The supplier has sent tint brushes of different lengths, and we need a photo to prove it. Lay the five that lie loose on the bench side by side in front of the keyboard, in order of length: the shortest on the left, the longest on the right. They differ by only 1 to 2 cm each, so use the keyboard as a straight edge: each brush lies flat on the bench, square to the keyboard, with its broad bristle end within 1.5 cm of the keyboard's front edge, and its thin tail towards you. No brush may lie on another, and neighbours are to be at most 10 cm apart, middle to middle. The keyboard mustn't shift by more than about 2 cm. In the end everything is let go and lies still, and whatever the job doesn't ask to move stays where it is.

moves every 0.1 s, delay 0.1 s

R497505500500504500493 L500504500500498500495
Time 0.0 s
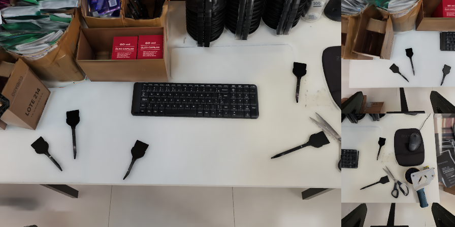C566 R607641317501587549600498501092 L395643320502589546600499498092

R493510501499508501493 L501508499501496499495
R488517501499514502491 L502513498502492499492
R486519500500519502494 L503513497504490499494
R485522499501525502491 L504515495504487499492
R486524499501528502493 L503517495504486499494
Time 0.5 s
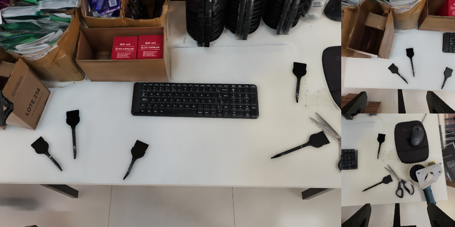C566 R602649318504589545600499492079 L396649320500589546600498504081

R487526499501531503490 L502520495504484499492
R488527500502533503493 L501521496504483499495
R488528500503533503490 L501522495504483499492
R488530501503534503493 L500523495504482499494
R488533502503534503491 L500524495504482499492
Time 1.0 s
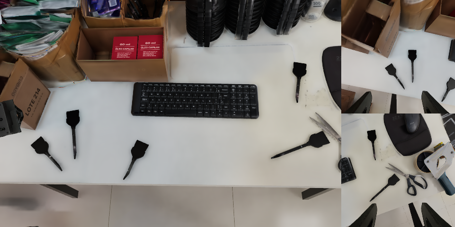C566 R593662318516590540592501461062 L398660319493587548598497520068

R487535504503533503494 L500525496505481499495
R486536504503533503490 L500526496505481499492
R486536504504532503493 L499527495505480500494
R492525503504525502500 L498517497504484500500
R492525502504523501494 L497518497505485500495
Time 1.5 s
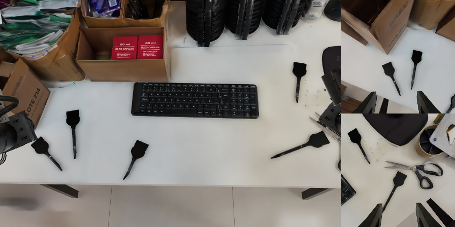C566 R586677318525591531573503432049 L399673317484586549592496539056

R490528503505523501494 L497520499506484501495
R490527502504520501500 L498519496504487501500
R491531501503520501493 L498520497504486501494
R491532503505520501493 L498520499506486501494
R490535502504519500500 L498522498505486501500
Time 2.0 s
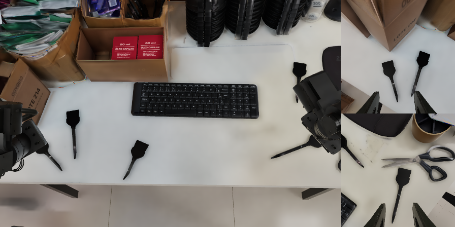C566 R581689319530591527555506417038 L400683316476584549586495551047

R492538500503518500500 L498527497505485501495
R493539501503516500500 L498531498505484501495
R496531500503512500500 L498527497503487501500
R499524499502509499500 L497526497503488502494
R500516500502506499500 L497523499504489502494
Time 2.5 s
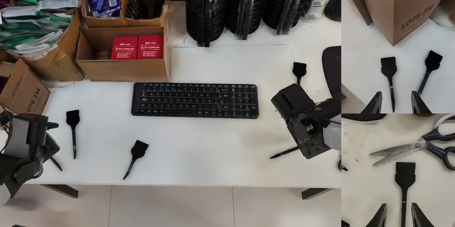C566 R577704319533592522539508408036 L401696314469582547577493563040

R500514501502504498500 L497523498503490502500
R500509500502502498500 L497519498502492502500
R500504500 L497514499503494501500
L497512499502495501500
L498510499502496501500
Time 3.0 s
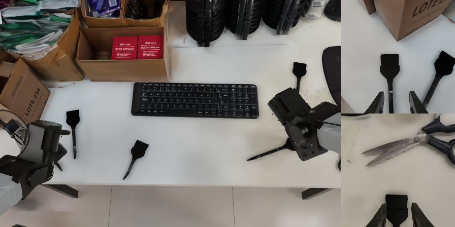C566 R577708319534592521535509407036 L400705314464581546572492569036

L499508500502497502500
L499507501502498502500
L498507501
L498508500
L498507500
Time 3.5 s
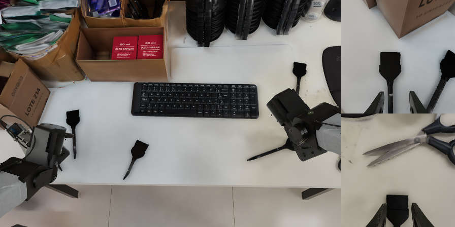C566 R577708319535591523535510407036 L400709314463580546570492571036

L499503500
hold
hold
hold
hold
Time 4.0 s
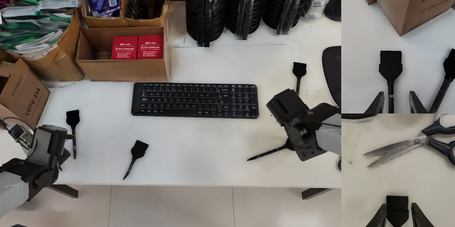C566 R577708319536591523535510407036 L400710313462580546570492571036

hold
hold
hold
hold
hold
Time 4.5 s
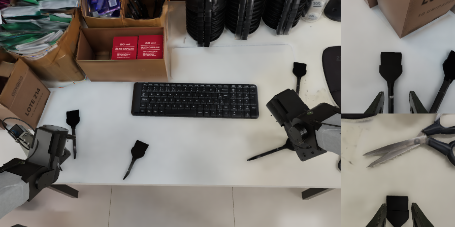C566 R577708319536591523535510407036 L400710314461579547570492571036

R492497498
R484494497499500500500
R475492498499501501500
R471490502501503502500
R471490504502504504500
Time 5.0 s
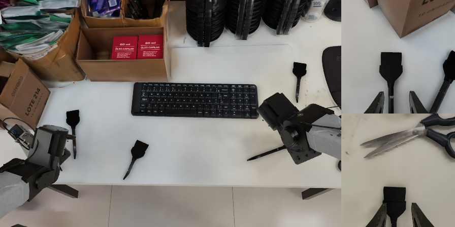C566 R573709317537591521537507407036 L400710314461579547570492571036

R475491503502504504500
R480492503501504504500
R482495503501503504500
R484498503501502503500
R486499502500502503500
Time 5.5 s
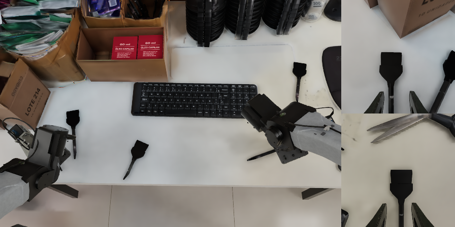C566 R565708317537591521534508406036 L400710314461579547570492571036

R486499502500502503500
R486498503500502504500
R486498502500501504500
R488497503500501503500
R490496503500501503500
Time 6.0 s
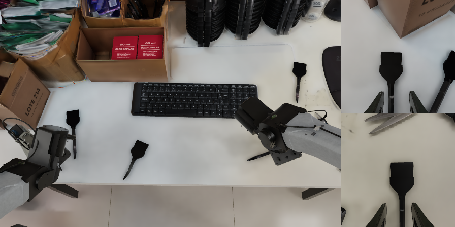C566 R562710316537591521534508406036 L400710314461579547570492571036

R492495504501501503500
R493494504501501503500
R493494504500501503500
R494494504500501503500
R495496502
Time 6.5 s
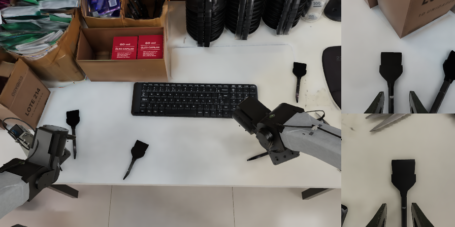C566 R561709317536591521533509406036 L400710314461579547570492571036

R498498501
hold
hold
hold
hold
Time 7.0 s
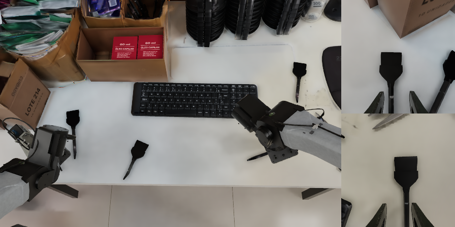C566 R560709317534592521533509406036 L400710314461579547570492571036

hold
R501508497497500498500 L499504498498500500500
R502514495495499497500 L499507497497500500500
R502518494494499497500 L499508496496499501500
R502516494494499498500 L499507497496499501500
R501514494495499498500 L499505498
R501510496496499499500 L499502499
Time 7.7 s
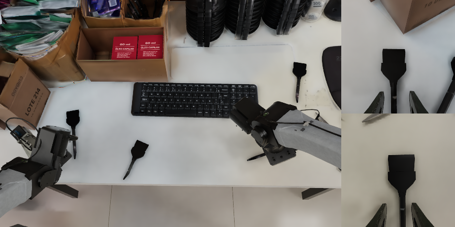C566 R560713316537592515533502405036 L400713312460581543570496572036

R501506497 L499503499498500500500
R501503499 L499505498497500501500
R501502499 L499507497496500501500
R501502499 L499507497496499501500
R500502499 L499506498497500501500
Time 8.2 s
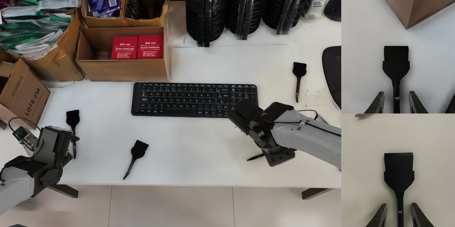C566 R561715315538592513532500405036 L399715311459582540570500572036

R500502499 L499503499
R501502499
R501502499
R500502499
R501502498
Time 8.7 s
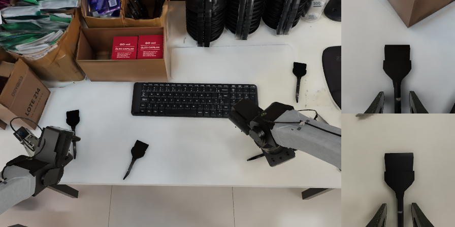C566 R561715315538592513533500406036 L399715311458582539570501572036

R501502498
R501502498
R501502498
R501501498
R501501498
R501501498
R501501499
R501502498
R501501498
R500498499500500500500 L500499500500500499500
R500496500501500501500 L501497501501500499500
R499496501502500501464 L501497501501500499464
R499496500501500501464 L501497501501500499464
R501496499501500501487 L501497501501500499489
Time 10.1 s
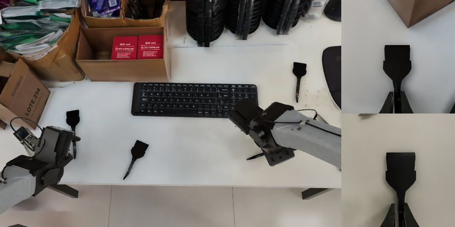C566 R560715316537592514534501406010 L399715311458582539570501572010

R501496499501500501493 L501497501501500499493
R501496499501500501493 L500497501501500499493
R501496499501500500493 L500497501501500499493
R500492501502500501493 L501494502503500499493
R498488503503500503493 L501491504504500499493
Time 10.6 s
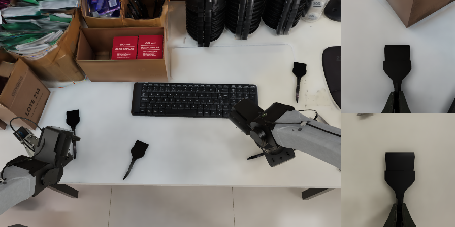C566 R560715315537592514534500406008 L400715311459582540570500572008

R496480505506500505493 L501485506507500498493
R494471508509500507493 L501480508509499498493
R492472509508496505493 L507482507507501498493
R491478508506492502493 L512486504503503500493
R488485506503485499493 L523489506502506500493
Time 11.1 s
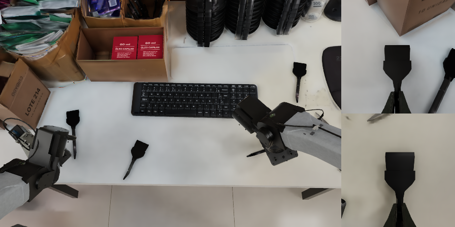C566 R559710316531593518535507406008 L401710313462580546571493570008

R484486507503480499493 L533486511503508500493
R481485508504476499493 L539484515504510500493
R481485509505475498493 L541487515503510501493
R486487508505481498493 L527490512503505501493
R489489508505482497493 L527490511503505501493
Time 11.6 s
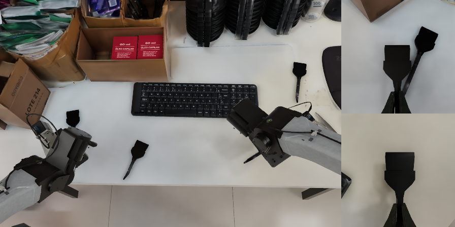C566 R554708316527593524556505417008 L415709314471581550581493558008

R489489508505481497493 L532490511503507501493
R489488508505483498493 L531490512503507501493
R489488508506483498493 L534491512502507501493
R489488508506483498493 L537491512502509502493
R489489507506483497493 L540491513502510501493
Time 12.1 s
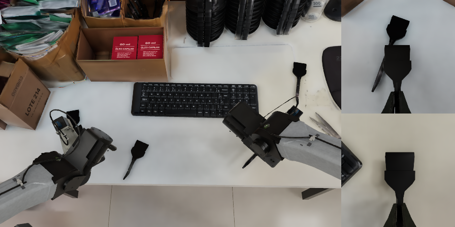C566 R550709316522593529572504431008 L428708315477582553588494547008

R488489507506482497493 L541492513503510501493
R488489507506482498493 L543493513502511501493
R488488507506482498493 L544493512502511501493
R488488507506482498493 L546493513502512501493
R487489507506482498493 L548494512502513501493
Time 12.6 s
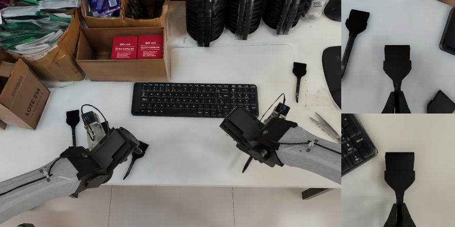C566 R546709317516593534586504449008 L444708318484582555594496534008

R487490506505482498493 L547495511502513501493
R486491506505482498493 L548495511502514501493
R485491506505481499493 L549496512502514500493
R485491505505482499493 L548496511501514500493
R485492504505481499493 L548498510501514501493
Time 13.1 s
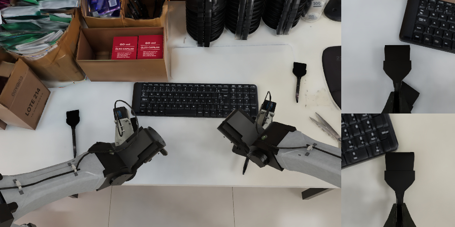C566 R542710318510592539595503469008 L461708320493582557598497517008

R484493503505481500493 L547499510501514501493
R486493503504483500493 L542499509501513501493
R488495502503486500493 L536501508501511500493
R488495503504488500493 L531501507502509500493
R489496503504491501493 L527501506502508500493
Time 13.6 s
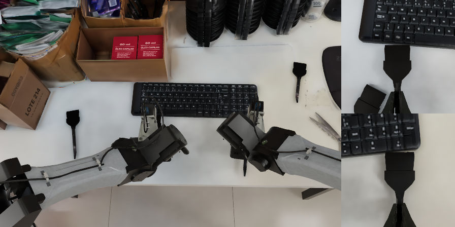C566 R538711319503591542599503488008 L475709322500583556600498502008

R492494503503494501493 L519503505501505501493
R494493502502497501493 L513505505501503501493
R494492503503498501493 L509503505
R494492503503499501493 L508504504501502501493
R495492503503499501493 L508504503500502501493
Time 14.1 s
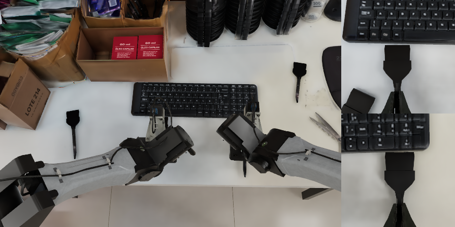C566 R537712319500591542600502494008 L479712322501583556600500498008

R495492504503499501493 L507505503
R495492504503500501493 L507506503500501501493
R496492504503500501493 L507506504500501502493
R496493504503500502493 L507505504
R497493505503501502493 L508501504
